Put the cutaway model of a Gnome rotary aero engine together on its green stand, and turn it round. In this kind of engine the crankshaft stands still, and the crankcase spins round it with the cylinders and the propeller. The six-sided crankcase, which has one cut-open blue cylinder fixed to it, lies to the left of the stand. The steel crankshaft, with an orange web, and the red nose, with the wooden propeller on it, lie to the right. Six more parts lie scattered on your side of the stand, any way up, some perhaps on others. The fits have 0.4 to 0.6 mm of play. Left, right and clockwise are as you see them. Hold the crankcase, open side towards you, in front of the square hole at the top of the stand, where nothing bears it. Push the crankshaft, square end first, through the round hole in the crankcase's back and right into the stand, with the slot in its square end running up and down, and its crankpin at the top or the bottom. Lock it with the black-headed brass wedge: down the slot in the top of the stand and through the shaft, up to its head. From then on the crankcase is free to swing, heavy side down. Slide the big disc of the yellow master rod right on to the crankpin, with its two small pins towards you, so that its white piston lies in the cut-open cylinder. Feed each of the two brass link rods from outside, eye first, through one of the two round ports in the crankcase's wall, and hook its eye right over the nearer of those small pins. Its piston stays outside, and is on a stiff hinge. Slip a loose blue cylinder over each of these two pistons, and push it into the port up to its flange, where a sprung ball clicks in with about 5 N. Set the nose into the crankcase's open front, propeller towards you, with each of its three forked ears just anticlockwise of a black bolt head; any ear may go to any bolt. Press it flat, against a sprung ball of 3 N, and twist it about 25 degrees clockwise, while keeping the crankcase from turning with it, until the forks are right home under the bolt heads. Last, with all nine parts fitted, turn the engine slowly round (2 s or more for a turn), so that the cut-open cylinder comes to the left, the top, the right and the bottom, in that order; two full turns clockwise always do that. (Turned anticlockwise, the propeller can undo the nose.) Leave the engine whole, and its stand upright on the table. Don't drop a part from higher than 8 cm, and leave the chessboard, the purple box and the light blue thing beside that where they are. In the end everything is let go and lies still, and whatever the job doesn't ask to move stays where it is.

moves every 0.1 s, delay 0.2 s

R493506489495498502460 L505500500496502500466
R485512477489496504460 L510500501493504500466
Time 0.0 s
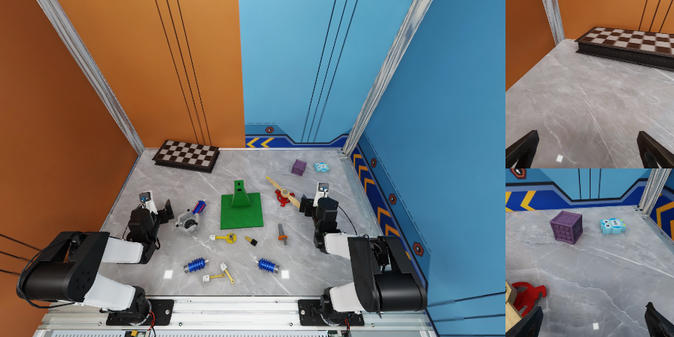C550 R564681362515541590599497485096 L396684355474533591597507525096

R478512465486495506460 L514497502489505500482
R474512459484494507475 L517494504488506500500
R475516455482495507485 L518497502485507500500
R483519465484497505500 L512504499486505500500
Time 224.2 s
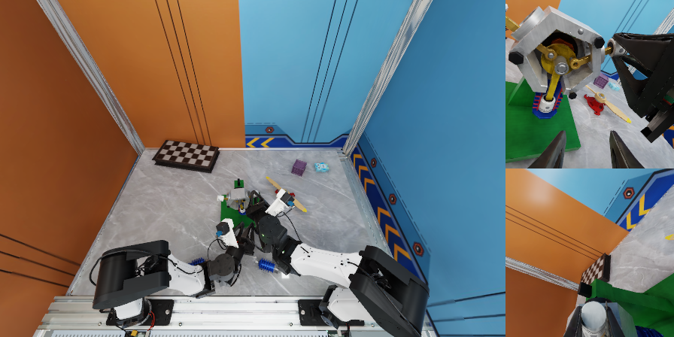C550 R500650347477508597550586505021 L493669327536505593583453471043

R497500501
R497499501
R497499501
R497499501
R497499501
R497499501
R497499501
R498499501
hold
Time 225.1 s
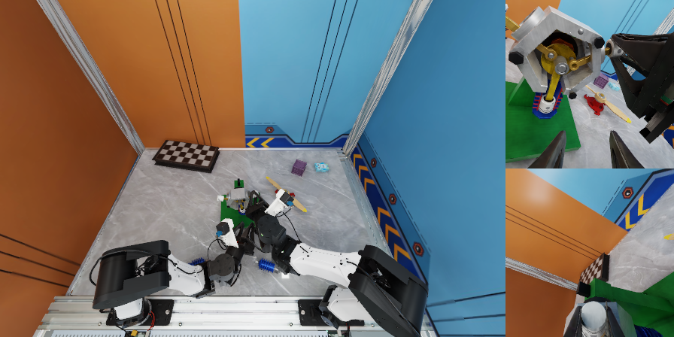C550 R500650347477508597551586505021 L493669327536505593583453471043

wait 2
R500500499
R500501498500499501490
R500501498
R500501498
R501500498
R501499498
R502499499
R503498500
R503499500
R502499499
R502499499
R502499499
R502499499
R502499499
R502499499
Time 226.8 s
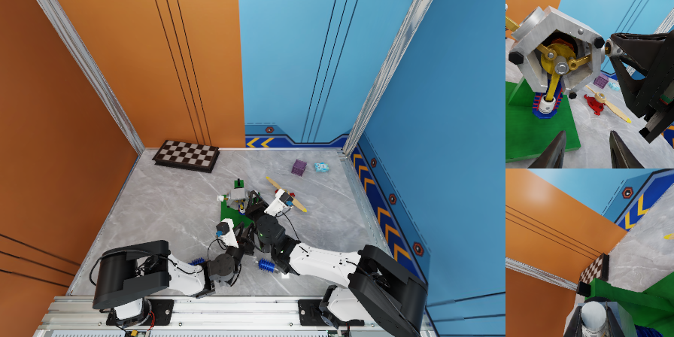C550 R500650347477509597551586504021 L493669327536505593583453471043

R501501499
R501502499
R501503499
R500502499
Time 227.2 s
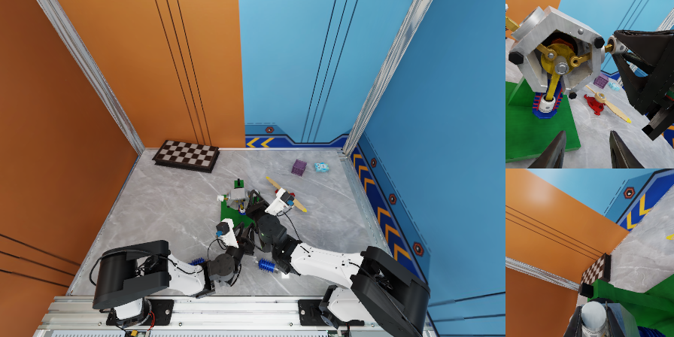C550 R500649347477508597550587505021 L493669327536505593583453471043

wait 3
R498500499
R496500498
R497500498
R497500499
R497500499
R497500499
R497500499
R497500499
hold
hold
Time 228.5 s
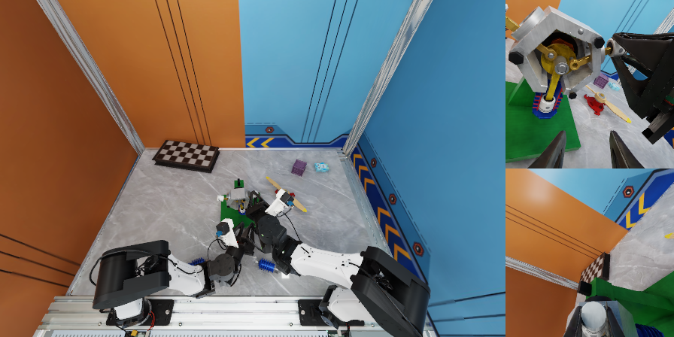C550 R500650346476508597550586505021 L493669327536505593583453471043

hold
hold
R501500503
R503499504501501500490
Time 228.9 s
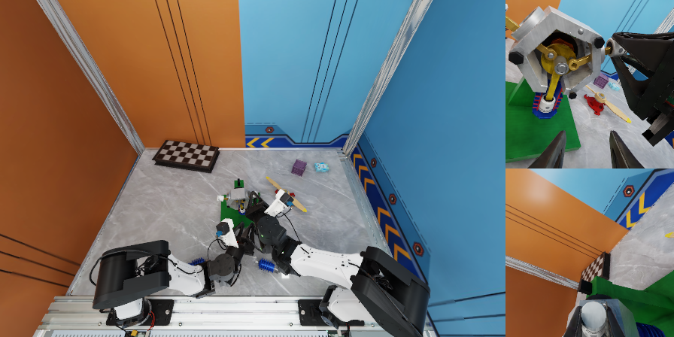C550 R500650346476509597550586505021 L493669327536505593583453471043

R503499504
R502499503
R501499502
R501499502
R502499502
R502499502
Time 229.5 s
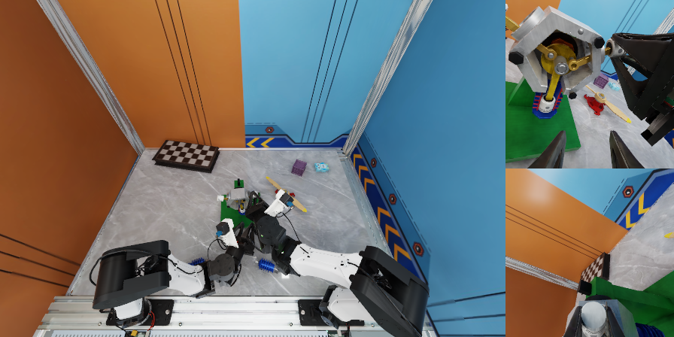C550 R500650346477508597550586505021 L493669327536505593583453471043

R501499502
hold
hold
hold
hold
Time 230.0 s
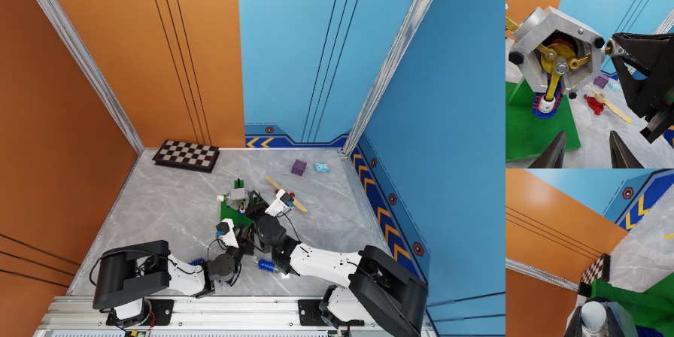C550 R500650347477508597550587505021 L493669327536505593583453471043

hold
hold
R499499501
hold
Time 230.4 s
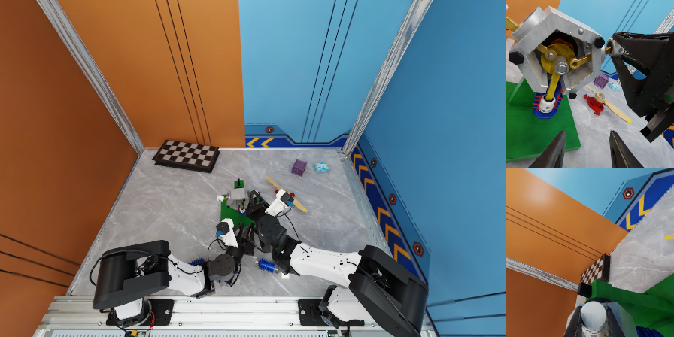C550 R500650347477508597550586505021 L493669327536505593583453471043

R499500502
R499500502
R499500503
R499499503
R499499503
R498498501
R496498499
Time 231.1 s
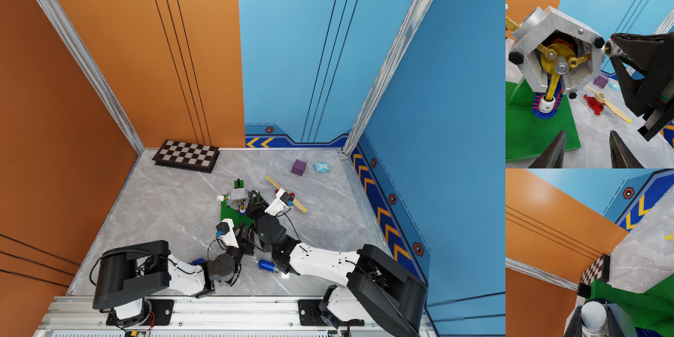C550 R500650347477508597550586505021 L493669327536505593583453471043

R496498499
R496498499
R497498499
R497498499
R497498499
R497498499
R497498499
R497498500
R499500500
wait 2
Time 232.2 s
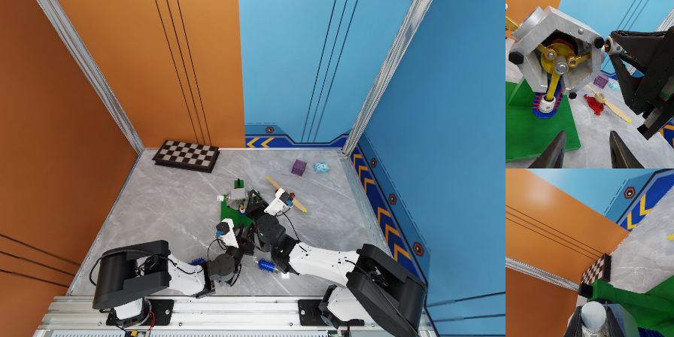C550 R499650347477507597550586505021 L493669327536505593583453471043

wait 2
R501500500
R499502498
R497504495499498498490
R501501496
R506498498499499498490
R509495498
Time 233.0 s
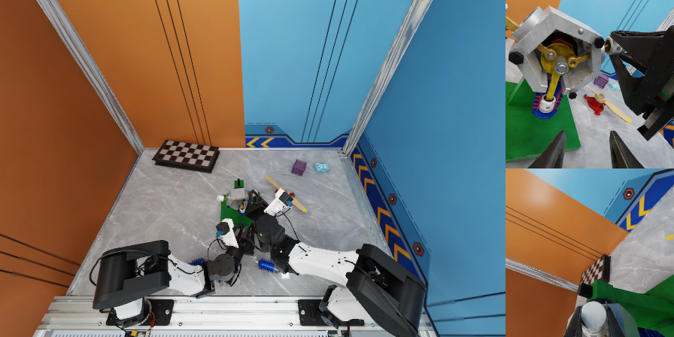C550 R499650347478507597550586505021 L493669327536505593583453471043

R512492499
R512490499
R514491501
R513492501
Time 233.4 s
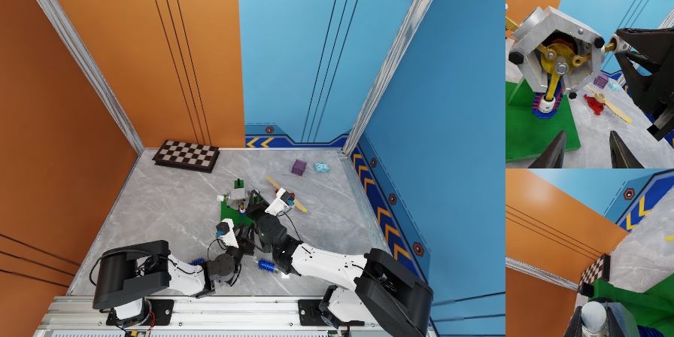C550 R501648346477508597551586505021 L493669327536505593583453471043

R513492501
R512491500
R512490500
R512490500
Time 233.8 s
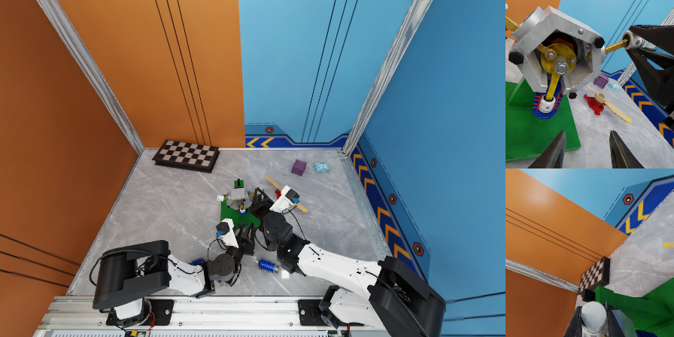C550 R504645347477509597551586504021 L493669327536505593583453471043

R512489501
R512486501500499501490
R513483502501500502490
R510486501
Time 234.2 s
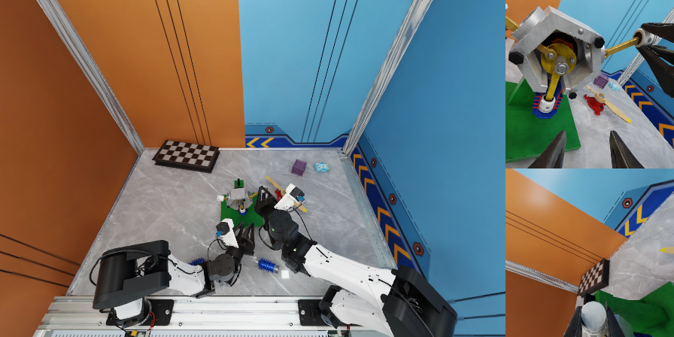C550 R508643347477509597552586504021 L493669327536505593583453471043

R506491501
R503496500
R502497501
R503496501
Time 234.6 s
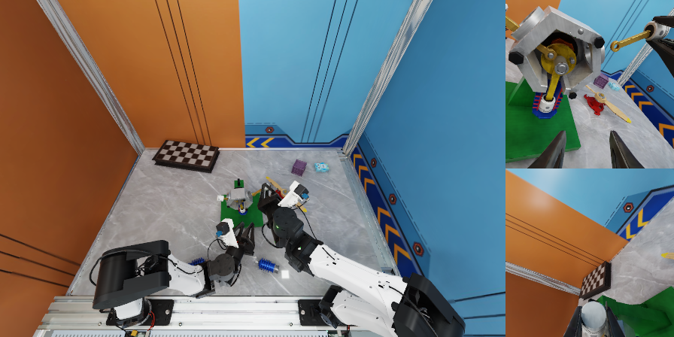C550 R510640347478509597551586504021 L493669327536505593583453471043

R503495501
R502495500
R501495500
R501497500
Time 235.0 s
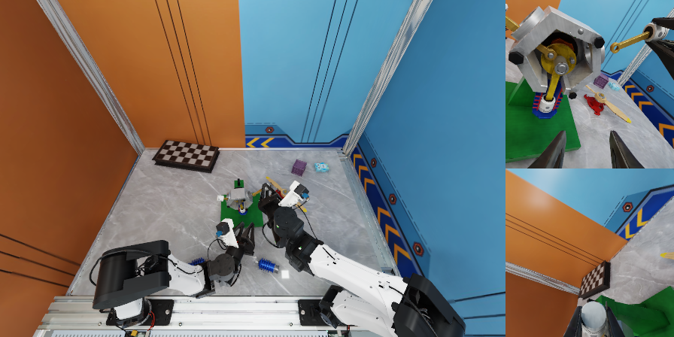C550 R510640347478509597551586504021 L493669327536505593583453471043

hold
hold
hold
hold
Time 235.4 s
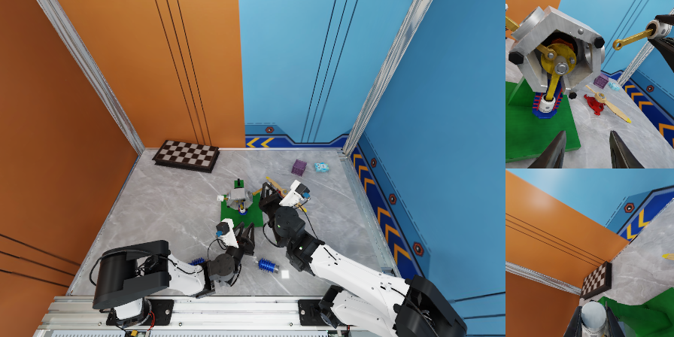C550 R510639347477508597550586505021 L493669327536505593583453471043

R496503500
R493506500499500500490
R491506501
R489506503499500501490
R488506502
R489507501
R489508499
R490509499
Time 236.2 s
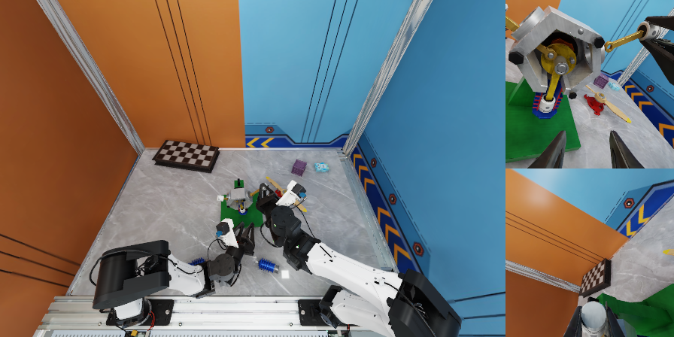C550 R507641348476510597551586504021 L493669327536505593583453471043

R491510499
R491511499
R492512497
R492513496
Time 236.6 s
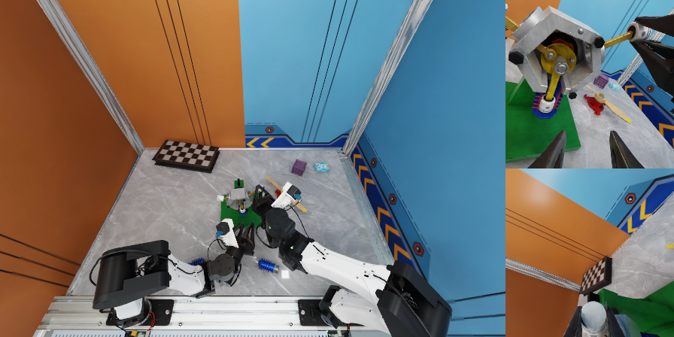C550 R504643348476509597550586504021 L493669327536505593583453471043

R493513495499501500490
R495512495
R495512496
R494513496
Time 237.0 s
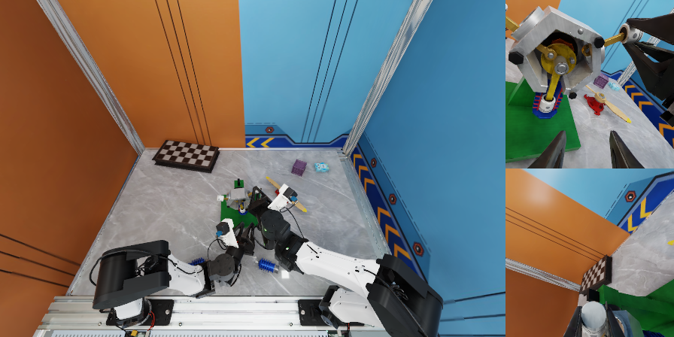C550 R502645347477509597550586504021 L493669327536505593583453471043

R492515496
R492516496
R494515496
R496513496
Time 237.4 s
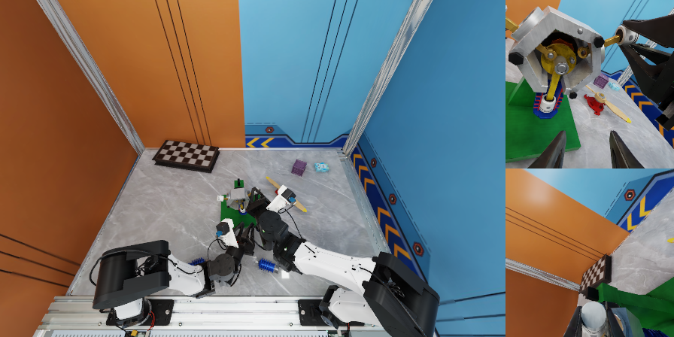C550 R501646347477509597550587504021 L493669327536505593583453471043

R498511496
R499511496
R499510496
R499511496
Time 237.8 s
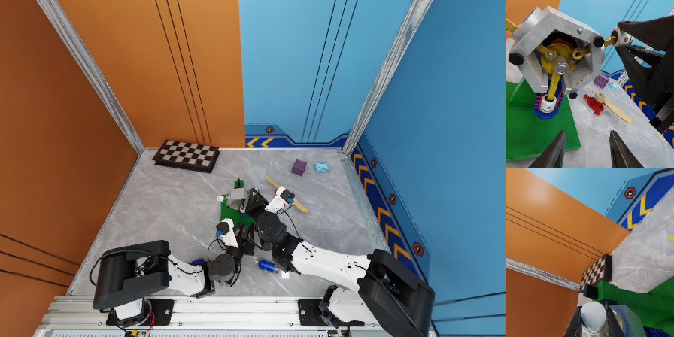C550 R500647347477509597550587504021 L493669327536505593583453471043

R499509497
R499506498
R501503499
R501502500
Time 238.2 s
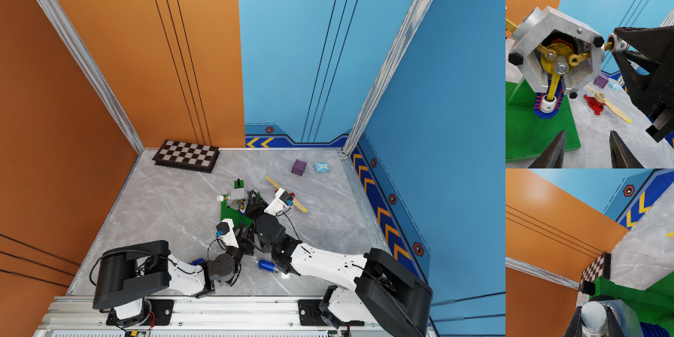C550 R499649346476509597550587504021 L493669327536505593583453471043

hold
hold
hold
R502502503499501498490
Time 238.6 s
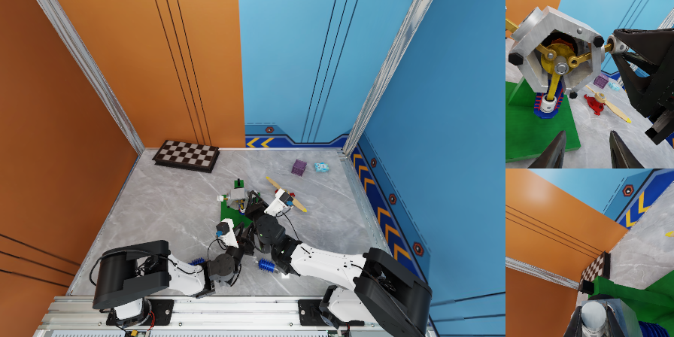C550 R499649346476510597550587504021 L493669327536505593583453471043

R504503505
R503502505
R503502504
R502501503
R502501503
R502501503
R502501503
R501501503
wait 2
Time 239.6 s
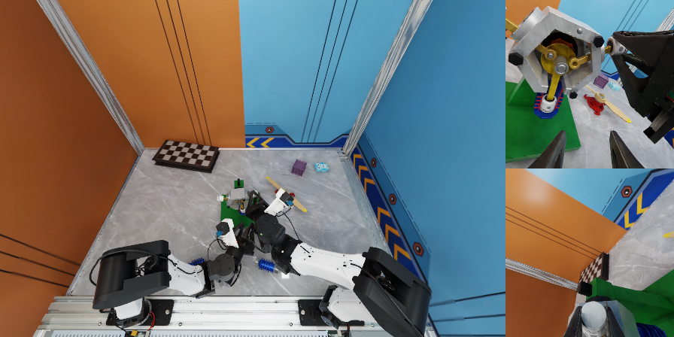C550 R500650347477510597550586503021 L493669327536505593583453471043

R499498500
R499497500
R499497500
R499497500
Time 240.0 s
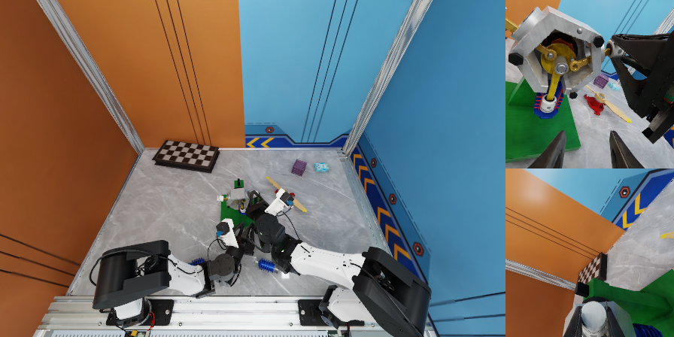C550 R500650347478511597551586502021 L493669327536505593583453471043

R499497500
R499497500
R499497500
R500497500
